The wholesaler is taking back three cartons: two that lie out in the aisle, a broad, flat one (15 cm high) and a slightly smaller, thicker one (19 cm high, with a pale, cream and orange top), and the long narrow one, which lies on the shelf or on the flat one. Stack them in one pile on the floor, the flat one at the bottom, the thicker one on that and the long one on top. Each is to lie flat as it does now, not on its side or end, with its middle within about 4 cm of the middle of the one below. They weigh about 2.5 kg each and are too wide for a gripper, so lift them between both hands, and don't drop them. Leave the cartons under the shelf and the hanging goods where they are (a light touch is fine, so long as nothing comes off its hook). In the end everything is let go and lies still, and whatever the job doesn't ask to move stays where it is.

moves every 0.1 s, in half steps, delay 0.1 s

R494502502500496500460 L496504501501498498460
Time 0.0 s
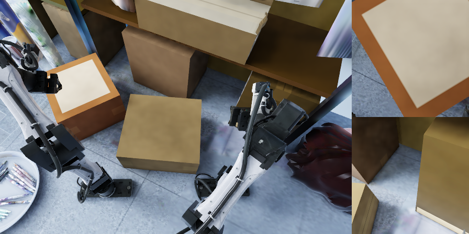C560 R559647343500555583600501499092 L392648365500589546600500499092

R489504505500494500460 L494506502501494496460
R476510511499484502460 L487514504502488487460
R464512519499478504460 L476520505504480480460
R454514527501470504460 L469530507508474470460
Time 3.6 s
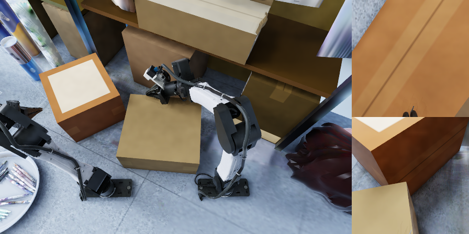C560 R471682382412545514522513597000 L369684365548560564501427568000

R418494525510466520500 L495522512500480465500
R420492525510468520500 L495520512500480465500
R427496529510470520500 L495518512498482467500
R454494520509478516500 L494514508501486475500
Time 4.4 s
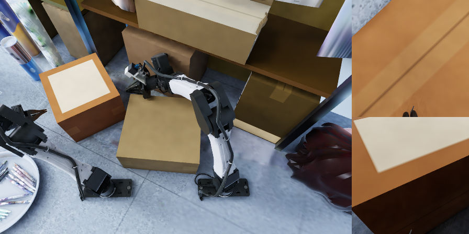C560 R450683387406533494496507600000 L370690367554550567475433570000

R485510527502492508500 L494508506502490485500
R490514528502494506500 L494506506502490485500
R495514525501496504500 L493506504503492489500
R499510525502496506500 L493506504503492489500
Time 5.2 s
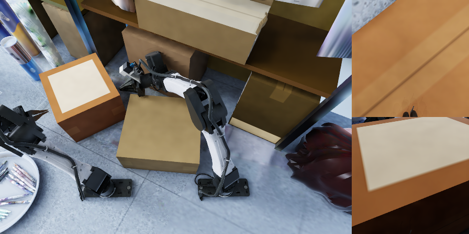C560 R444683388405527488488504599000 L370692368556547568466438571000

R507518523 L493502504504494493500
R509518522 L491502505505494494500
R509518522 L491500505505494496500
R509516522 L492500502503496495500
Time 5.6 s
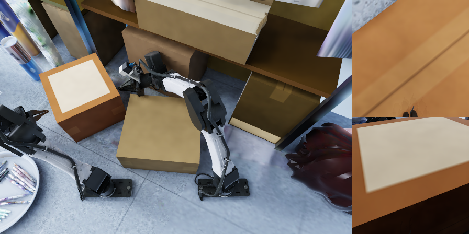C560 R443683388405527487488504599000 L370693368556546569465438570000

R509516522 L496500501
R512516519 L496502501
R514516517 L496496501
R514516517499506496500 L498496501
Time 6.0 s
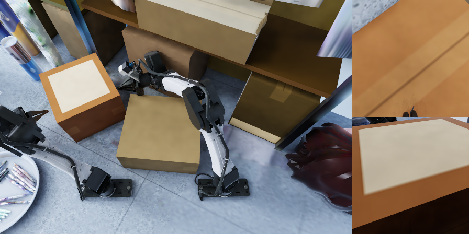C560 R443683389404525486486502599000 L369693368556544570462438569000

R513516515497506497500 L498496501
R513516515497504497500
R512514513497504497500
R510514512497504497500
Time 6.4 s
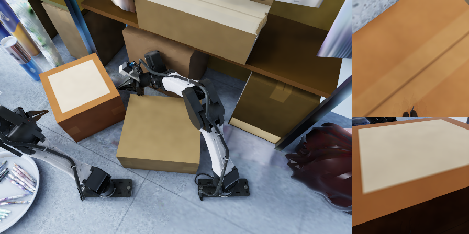C560 R443683389404525485485502599000 L369693368556544570462438569000

R509514510497506497500
R509514510497506497500
R509514508496506495500
R509514508497504497500
R509514508
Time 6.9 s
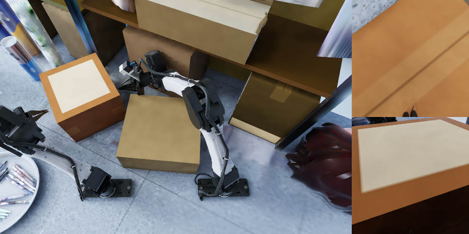C560 R443683390404525485485502599000 L369693368556544570463438569000

R508512506
R507512504
R501502496
R496486487
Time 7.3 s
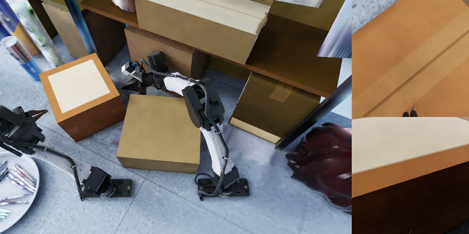C560 R445687393404527489489503599000 L369693368556544570463438569000

R493482485
R491482486
R491480486
R492480488
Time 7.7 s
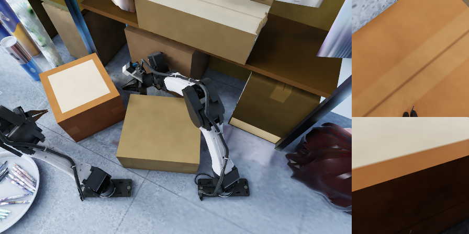C560 R445687393405528489490504599000 L369693368556544570463438569000

R491478486496500499500 L507496502507506510500
R490474482489504497500 L514494504512514519500
R490470482486508494500 L523490508518520526500
R488464481483510493500 L528486508520526531500
R478460475488504495500 L535486510516524526500
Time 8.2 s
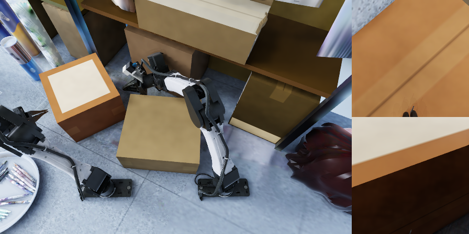C560 R446689393405531491495512599000 L370693369556544570471432567000

R467456468496498501500 L538488514512520519500
R456450453500488506500 L540486513508516512500
R449448442500484508500 L539488511504514507500
R443446432501478510500 L540490509503512503500
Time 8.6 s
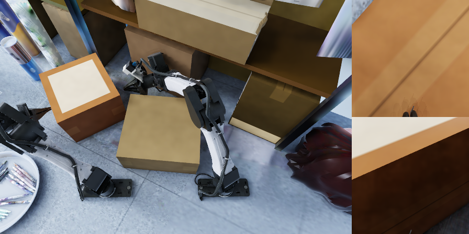C560 R447690393406533493498516599000 L373692371559545568480428566000

R435442417500472513500 L540490507502510499500
R429440405500468513500 L540490507504508499500
R423438392498464515500 L540490507504508499500
R428436374498460513500 L535488504504508499500
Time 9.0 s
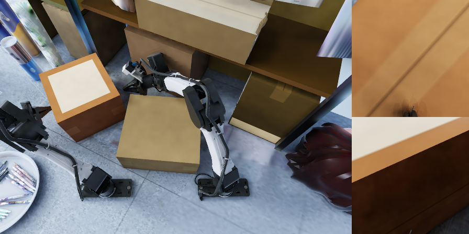C560 R446689392406533492497516599000 L375692372561545566481428567000

R435438382497462511500 L535490504504508499500
R445438377499462509500 L537490503501508498500
R458436371500462506500 L535490500499506498500
R466434362504460505500 L535490498499506498500
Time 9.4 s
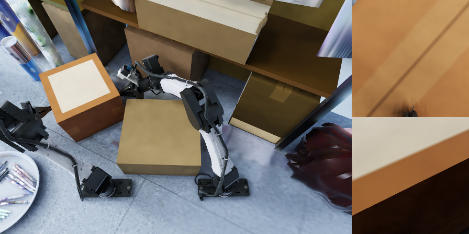C560 R443689385408535484491521597000 L375692372561545566482427566000

R464436375505464509500 L535492498499508498500
R462442363502462508500 L534492496498508499500
R457448373499462509500 L534492496498508499500
R458450356495460506500 L534494494498508499500
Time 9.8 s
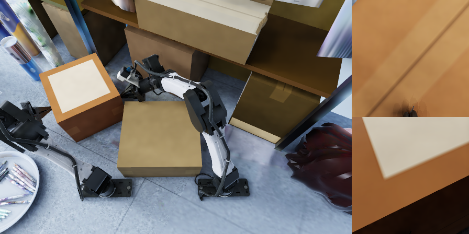C560 R445687381410539482489520597000 L376692372561545565481428567000

R449458373499462511500 L532492494498508501500
R450456358501458510500 L533494492496508501500
R447456368499460511500 L534494494498508501500
R447456370497460511500 L532494494498508501500
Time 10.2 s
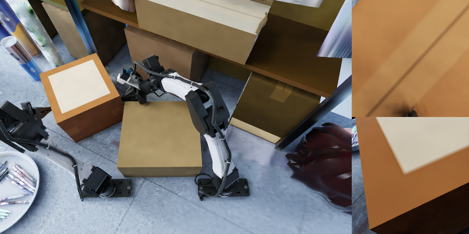C560 R447687377411542481488519598000 L376692371561545565482428567000

R446456372492462515500 L530494497498508501500
R446454372490462516500 L530494497498508501500
R447454374490462514500 L530494497498508501500
R445456375488462514500 L530494497500508500500
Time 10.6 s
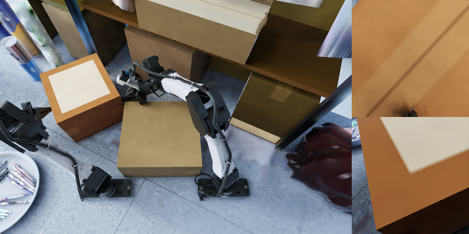C560 R447687377412544482488516598000 L376692371561546564482429568000

R445454377488462516500 L529494499500506500500
R445454377488462516500 L527494500
R445454375488462516500 L524496503
R445454377488462516500 L523496506
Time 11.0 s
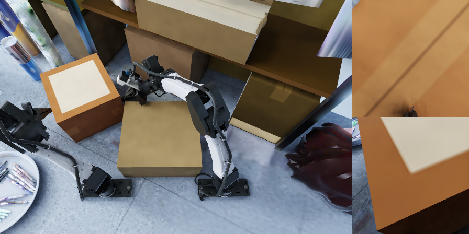C560 R447687377412544482488516598000 L377692370561547564484429568000

R445454375488462514500 L521496506
R445454377488462516500 L521496506
R448454357487458512500 L522498504499504496500
R447454355487458512500 L522498504499504496500
R446454358487458512500 L523498506
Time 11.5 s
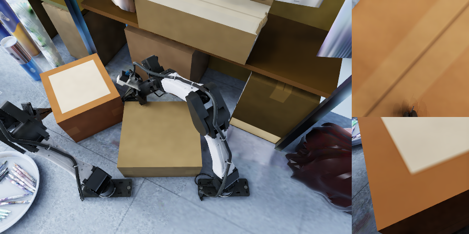C560 R447687376412545482487514598000 L377692370561547564484429568000

R446454360483460514500 L521498506
R446454360481460514500 L521498506
R446454360481460514500 L521498506
R446454360481460514500 L521498506
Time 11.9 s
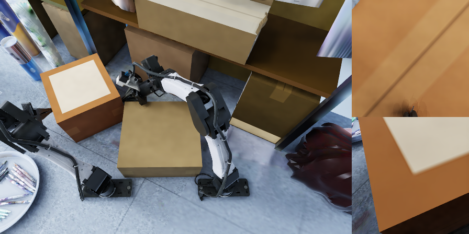C560 R447687376413546483487513598000 L377692370561547563484429568000

R446454360481460514500 L521498506
R445454360479458515500 L521498506
R445452360479458515500 L521498506
R445452360479458515500 L519498507
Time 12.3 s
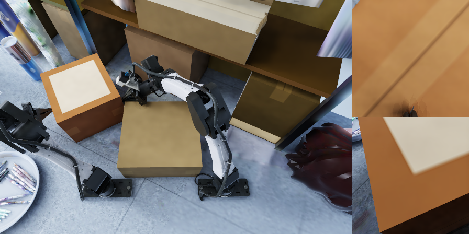C560 R447687376413546483487513598000 L377692370561547563484429569000

R445452360479460515500 L519498507
R445452360479460515500 L519498507
R445454360479460515500 L519498507
R500500500500500500500 L500500500500500500500
hold
R495498489
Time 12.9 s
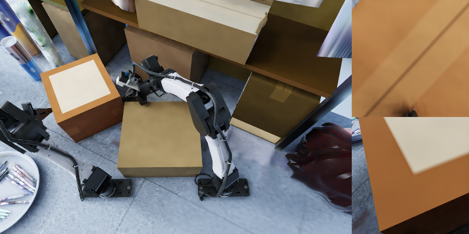C560 R448687377413546483488513598000 L377692370561547563484429569000

R485498479
R479496473501492502500
R477494474501492502500
R477494474501492502500
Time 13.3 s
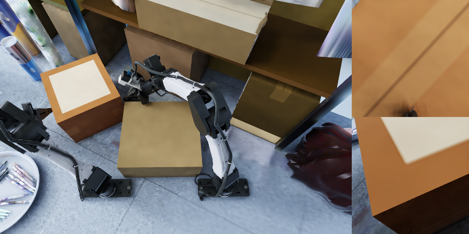C560 R449687377413547484489514598000 L377692370561547563484429569000

R482492482 L492500502502500501500
R486490488501496502500 L485500505505498503500
R487484500499502504500 L464500513510494505500
R489476512500506506500 L444500521517492507500
R479472519497506511500 L429500541526492509500
R472472523496506514500 L422506551531492507500
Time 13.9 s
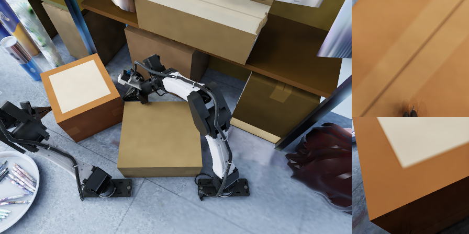C560 R448686378412545485490514599000 L375690372560546565485426566000

R469476522493500517500 L435508560533494505500
R466484519487494519500 L447506566535496504500
R471484515490492516500 L461502556530498503500
R478476511494492514500 L466504546526498503500
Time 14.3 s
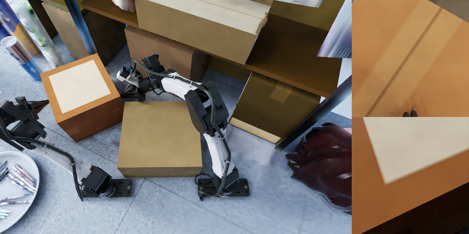C560 R445687382409538483490518598000 L369690381559537572485418555000

R480472504500492513500 L475508533518498503500
R478472503502492512500 L480510525513500502500
R472472498503492510500 L484512522509500503500
R469472495505492509500 L487514521509502503500
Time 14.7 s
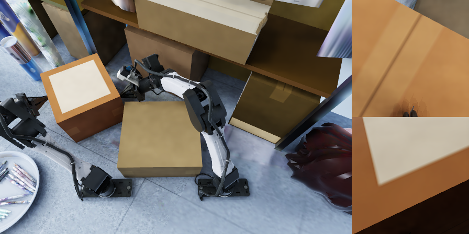C560 R444686382409536481488521597000 L369689384560534573486415551000

R469472495505492509500 L487514519507500502500
R470472492505492509500 L482516516507498504500
R470472490505492509500 L484516515507498502500
R470472490507492508500 L486514515506500500500
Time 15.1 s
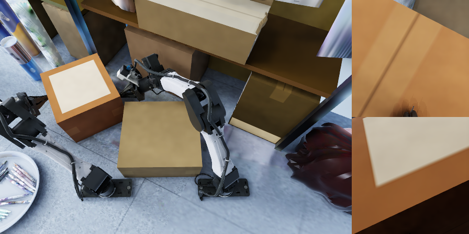C560 R444686382409536481488521597000 L369689384560534572487415550000

R469472488507492508500 L488514514
R469472487507492508500 L486514517507500502500
R468470485505490509500 L490514514
R468470483505490509500 L491514513
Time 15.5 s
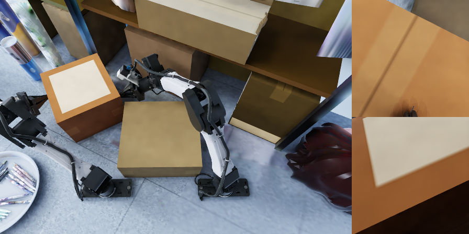C560 R444686382409536480488521597000 L369689385560533573488414550000

R465470481505488509500 L494512514
R464470478505488509500 L495512516
R463468474505486511500 L496512516
R462468470505486511500 L501512516503500497500
R458466465504484511500 L505510515503502495500
R457466461504482511500 L507510517503502495500
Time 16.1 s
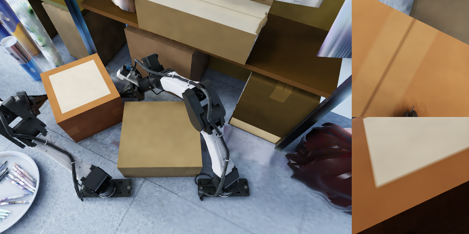C560 R444686382409535480488522597000 L369689385560533573488414549000

R454464451502480514500 L511510522505504494500
R449460444502476514500 L516508524505504494500
R448460434499472517500 L521508529505506494500
R446458425497468518500 L528508535506508492500
R450458413493462519500 L532508544506510494500
R456458403491458519500 L537510553507512496500
R456460396493458517500 L541510552505512496500
R455460395496460516500 L544510547503512495500
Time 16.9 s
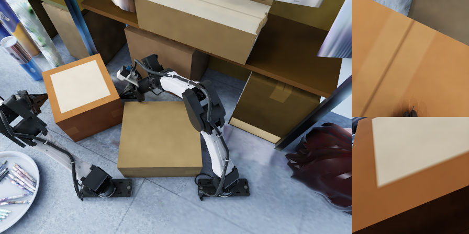C560 R444686379409534475484526595000 L370689387561532573490413547000

R456460398502464514500 L541512538500512492500
R456460398505466511500 L540512529498510492500
R455460395509466508500 L539514526496510493500
R457458388507468504500 L541516523496512493500
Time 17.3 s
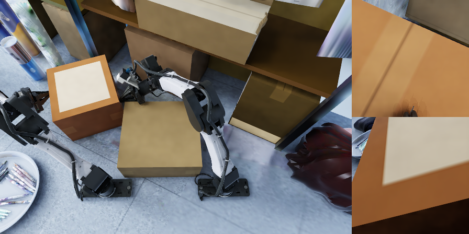C560 R445686375411534470478526594000 L371689390562532572492412546000

R457458379505468503500 L542516521494512494500
R456456371499466502500 L543516518494512494500
R454456372495466504500 L541516517494510494500
R454456370491466505500 L540516515494510494500
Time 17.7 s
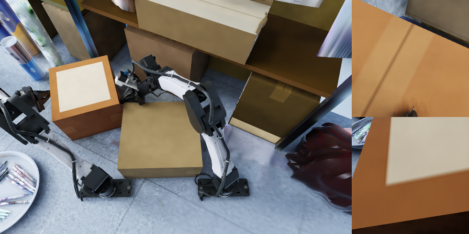C560 R445686373414542472479520596000 L373689391563532571493412547000

R452454370489466505500 L540516513491510492500
R451454373486466509500 L537518512491510492500
R451454373483466512500 L535516512492510494500
R451454373479464515500 L535516512492510494500
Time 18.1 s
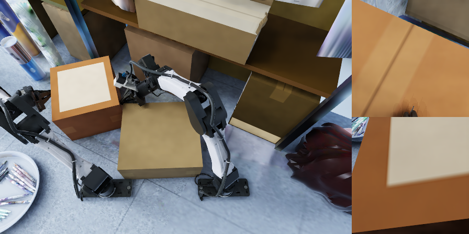C560 R446686373415547475480517597000 L373689391563532570493412547000

R450454371479464515500 L535516512492510494500
R450452371479464515500 L535516512492510494500
R450452371479464515500 L535516512492510494500
R451452373477464515500 L535516512492510494500
R450452371477464515500 L535516512492510494500
R450452371477464515500 L535516512492510494500
R450452371477464515500 L535516512492508494500
R450452371477464515500 L535516512492508494500
R450452371477464515500 L535516512491510492500
R450452371477464515500 L535516512492510494500
R500500500500500500500 L500500500500500500500
hold
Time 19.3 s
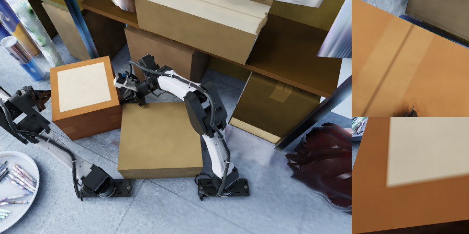C560 R446686373415547475481516597000 L373689391563532570493412547000

R495498491
R495498489
R494498487
R496486493 L502500501507506510500
R498478499 L500500500513510521500
R496478501 L500500500513510521500
R493474504 L498500501513510523500
R492474509502496506500 L498500501514510525500
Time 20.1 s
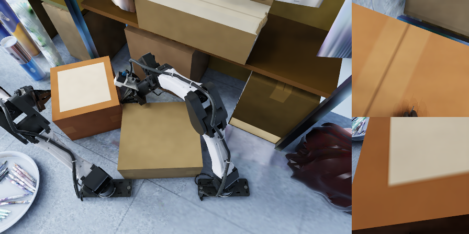C560 R447685373416548474481519596000 L373689391563532570499409542000

R493470511504496505500 L496500501515512527500
R493468512504496507500 L496500501512510526500
R496474514505494517500 L494498500516514533500
R496480516504490528500 L494498500520516538500
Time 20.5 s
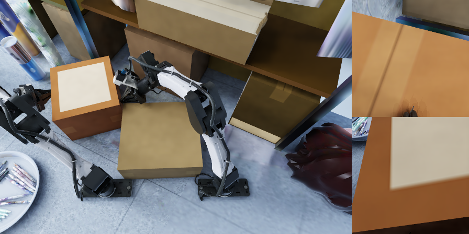C560 R447684373417548473481521596000 L373690391563533570509407536000

R498488513502486535500 L492498500524518545500
R502498506497484537500 L489496499525518547500
R504502501496488526500 L490494501520512538500
R504502499496492516500 L491492499513508528500
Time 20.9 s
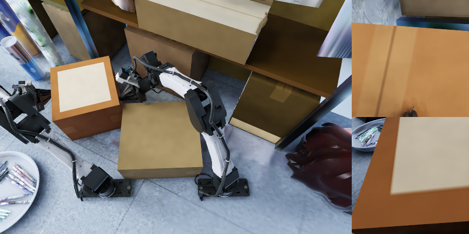C560 R446682374412534468472516595000 L373691391563537568527407525000

R502496501500496508500 L491488499508504520500
R502496506502498506500 L491488499507502515500
R500498508 L491486499506502513500
R501500510 L491486499506502513500
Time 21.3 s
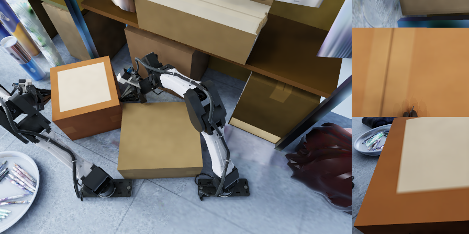C560 R446682373411532466470517594000 L373691392563538568531408523000

R501500510 L491486499504500511500
R500500508 L491488499502500508500
R500498506 L493490498
R499496504 L493496496
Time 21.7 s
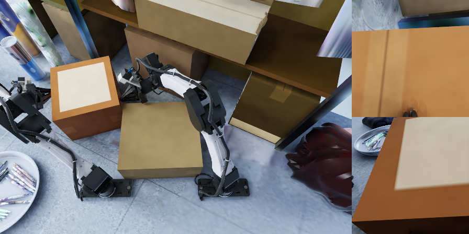C560 R447682374411531466470516594000 L373690392562540567536409521000

R499496502 L491496499
R499496502 L491496499
R499496502 L493498498
R499496502
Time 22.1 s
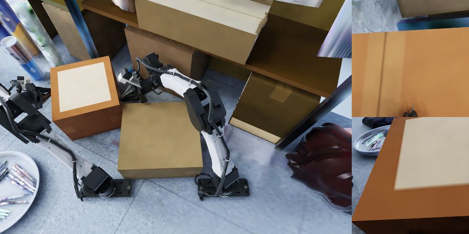C560 R447682374411531466470516594000 L373689392562540568537409520000

R499496502
R499496502
R499496502
hold
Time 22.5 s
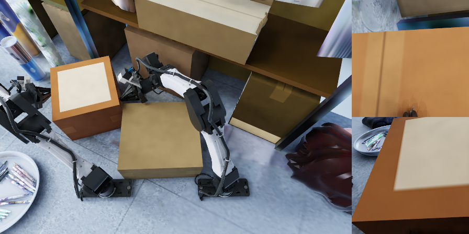C560 R447682374411531466470516594000 L373689392562540567537409520000

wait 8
R498496501 L502502501
R494490502 L502502501
R491492499500498500500 L505502503
R488496493 L507502502
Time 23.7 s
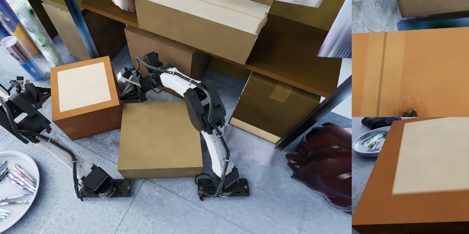C560 R446680376411530467470513594000 L373689392562540568537409520000

R490502488 L507502502
R493504490 L509502501
R495502491498498499500 L509502501
R495502489 L511502501
R492502488498496499500 L511502503
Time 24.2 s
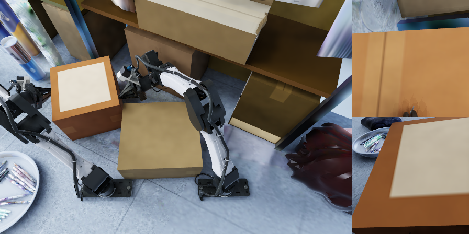C560 R446680376411530467470513594000 L373689392562540568537409520000

R492502488 L513502502499502496500
R491500486 L515500502
R490500482498496501500 L513500502
R490498480496494501500 L513500502
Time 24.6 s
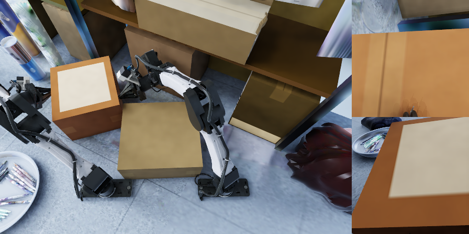C560 R445680376411531467470514594000 L373689392561540568537409521000

R487498479496494501500 L517500501499502496500
R486498475496492501500 L520500502498504494500
R482496470496490501500 L522498504498504494500
R481494466497490503500 L525498507500504494500
R478494461497488505500 L526498509500504494500
R473492452495486506500 L530498510500506494500
R468490443495482506500 L535498510500506492500
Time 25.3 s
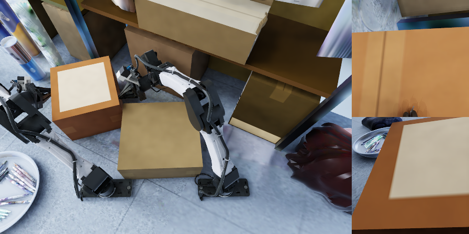C560 R445680376411531466469514594000 L373689392562540567536409521000

R467490433495480506500 L535498510500506492500
R464490425497478505500 L532500509500506492500
R463490415497476503500 L531500507500506492500
R461490405497474503500 L531500507500506492500
R459490400499474502500 L531500507498506492500
R459490400500474500500 L531502507498506492500
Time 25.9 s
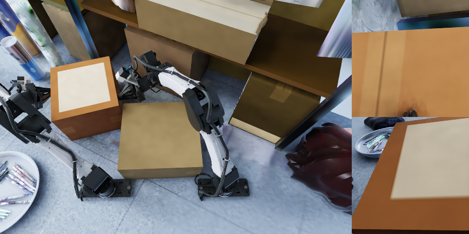C560 R444680373412530464467514593000 L373689392562540568536409521000

R462492403500476500500 L533502507498506492500
R464490409502478501500 L534502508498506492500
R465490414502480499500 L533502507498506494500
R467490414504480499500 L533502507498506494500
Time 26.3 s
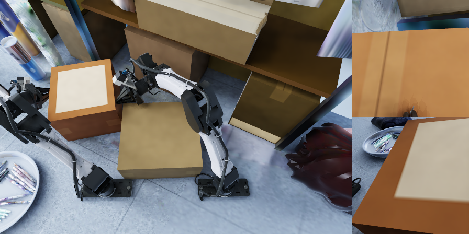C560 R443680369414531460463516592000 L373689392562540568536409521000

R468490418504482499500 L533504507496506493500
R470490421504482499500 L533504507496506495500
R470490423504484499500 L533504507496506495500
R472490429504484501500 L533504507496506495500
